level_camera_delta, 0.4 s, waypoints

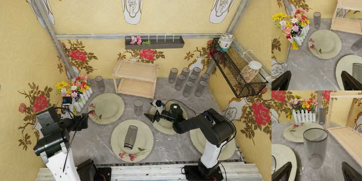R 78 773 479, -86 17 48, 49 -1 87, 90. L -286 571 320, -2 62 78, 100 1 2, 90. Camera 887, -1 77 64, 100 1 0

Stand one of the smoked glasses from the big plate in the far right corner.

R496508501497499499501 L504496503502504499501
